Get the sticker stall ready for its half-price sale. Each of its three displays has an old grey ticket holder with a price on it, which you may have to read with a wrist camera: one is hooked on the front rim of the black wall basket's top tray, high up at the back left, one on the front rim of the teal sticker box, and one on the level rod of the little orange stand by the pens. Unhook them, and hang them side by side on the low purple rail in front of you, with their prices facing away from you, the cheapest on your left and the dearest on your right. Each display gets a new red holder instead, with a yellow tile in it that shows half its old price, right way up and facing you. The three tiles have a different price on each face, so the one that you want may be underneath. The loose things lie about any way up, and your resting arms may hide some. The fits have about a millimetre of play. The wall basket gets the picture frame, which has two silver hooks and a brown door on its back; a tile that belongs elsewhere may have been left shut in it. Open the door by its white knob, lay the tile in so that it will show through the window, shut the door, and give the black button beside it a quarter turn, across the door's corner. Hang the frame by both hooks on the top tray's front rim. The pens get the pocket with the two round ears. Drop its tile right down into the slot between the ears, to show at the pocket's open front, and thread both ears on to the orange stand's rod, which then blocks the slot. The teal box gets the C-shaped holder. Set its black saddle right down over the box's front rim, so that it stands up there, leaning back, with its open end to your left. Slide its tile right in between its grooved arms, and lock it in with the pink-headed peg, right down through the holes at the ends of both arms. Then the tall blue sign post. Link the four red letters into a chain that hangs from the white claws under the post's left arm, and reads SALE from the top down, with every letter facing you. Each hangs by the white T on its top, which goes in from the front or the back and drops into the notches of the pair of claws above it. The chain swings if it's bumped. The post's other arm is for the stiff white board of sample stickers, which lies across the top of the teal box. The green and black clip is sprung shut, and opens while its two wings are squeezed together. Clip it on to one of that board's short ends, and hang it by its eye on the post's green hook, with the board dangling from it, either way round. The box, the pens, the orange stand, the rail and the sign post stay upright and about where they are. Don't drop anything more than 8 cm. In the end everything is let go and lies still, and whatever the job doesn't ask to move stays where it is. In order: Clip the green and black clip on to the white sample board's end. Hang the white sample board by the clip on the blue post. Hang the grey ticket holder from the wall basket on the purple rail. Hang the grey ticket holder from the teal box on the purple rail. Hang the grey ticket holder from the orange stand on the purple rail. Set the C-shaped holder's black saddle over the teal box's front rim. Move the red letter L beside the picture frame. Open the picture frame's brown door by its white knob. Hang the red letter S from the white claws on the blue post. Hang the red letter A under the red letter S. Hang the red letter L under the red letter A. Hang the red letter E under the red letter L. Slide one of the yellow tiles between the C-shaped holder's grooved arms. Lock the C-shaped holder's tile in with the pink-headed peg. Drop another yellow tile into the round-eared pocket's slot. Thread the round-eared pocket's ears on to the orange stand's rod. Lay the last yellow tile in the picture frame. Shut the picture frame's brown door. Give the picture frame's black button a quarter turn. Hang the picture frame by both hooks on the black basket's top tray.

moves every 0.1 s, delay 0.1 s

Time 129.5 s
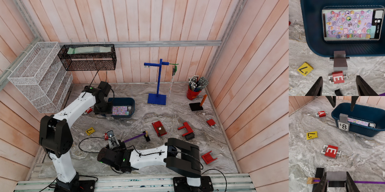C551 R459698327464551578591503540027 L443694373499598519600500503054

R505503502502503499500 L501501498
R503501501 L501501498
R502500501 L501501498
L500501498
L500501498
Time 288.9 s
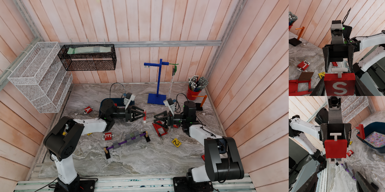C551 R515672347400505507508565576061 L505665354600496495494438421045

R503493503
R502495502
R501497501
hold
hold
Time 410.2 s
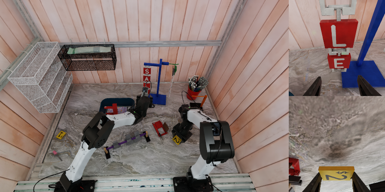C551 R552716336482597484566499425049 L505694411513527596599500487059

R503492500
R503492501
R503493502
R502494503
R501496503
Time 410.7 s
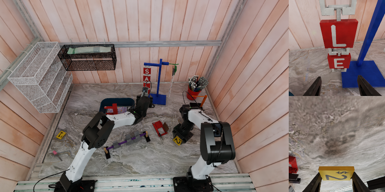C551 R553715335482597483565499424049 L505694411513527596599500487059

R500499502
hold
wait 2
R495499505504494503500 L504494494501508497507
R490498509509487506500 L508487489502515494507
R486495510512484507500 L500480478502520492500
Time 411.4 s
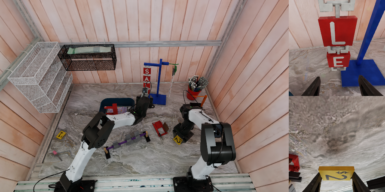C551 R553714335482597484567500425049 L506697410516528595599500484064

R483493510514483508500 L493460472505521488500
R482494507513484507500 L487444473508519486500
R481496503512484507500 L487438473510519485500
R481497502511484507500 L488444471509520485500
R482497503511485507500 L488455468507520488500
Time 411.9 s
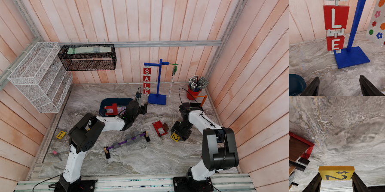C551 R549710338476597495578516440049 L500695398538530587592491462066

R481496504512484507500 L486460467507520489500
R481496504512484507500 L485460467507520489500
R481496504512484507500 L484459467507519489500
R480495504513484507500 L482458467507518489500
R480495504513484507500 L481459466507518489500
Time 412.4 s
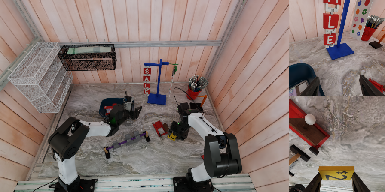C551 R543707339470595502586528458049 L491689384558526577581482445066

R480495504513484507500 L480462467507517490500
R480495505514484507500 L479464467506517490500
R479495505514484507500 L478466466506517491500
R480495505514484506500 L479468467506516491500
R479494506514484507500 L479468466505516491500
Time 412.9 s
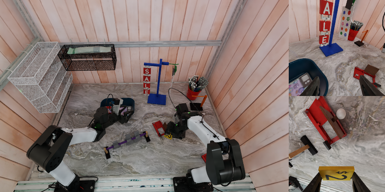C551 R538704339463592510590539479049 L480681373572519566569476432066

R479494506515484507500 L478470465505517491500
R480494506514484506500 L479472466504516492500
R479493506515484506500 L478473465504517492500
R479492507516484507500 L479474462504518492500
R480493506515485507500 L480477464503517493500
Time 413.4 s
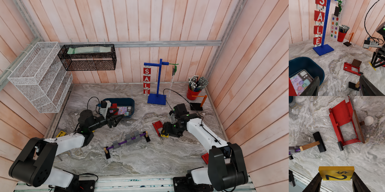C551 R532701340455588516589545504049 L467674361583511554555471421066

R479492506515484507500 L479478462503517493500
R478491506516483506500 L478479461502518493500
R479492505515485506500 L480483464501517494500
R478491505517483507500 L490486473502514496500
R476489506519482507500 L499490481502510498500
